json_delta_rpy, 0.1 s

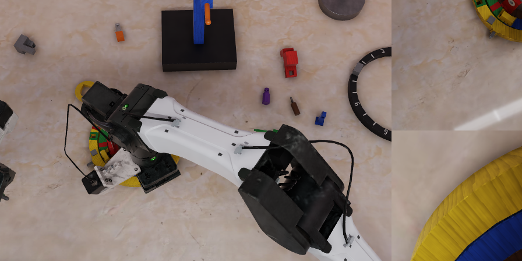R 266 82 13, 1 2 -100, 86 50 1, 65. L 201 286 172, 38 -18 -91, -41 -91 0, 11. Camera -6 -1 845, 39 0 -92, 0 -100 0

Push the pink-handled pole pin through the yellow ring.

{"right": {"position": {"x": 0.2, "y": 0.2, "z": 1.2}, "grip": 0.70}, "left": {"position": {"x": 10.1, "y": -4.4, "z": -1.7}, "rotation": {"roll": -1.4, "pitch": -2.1, "yaw": -1.3}, "grip": 0.00}}
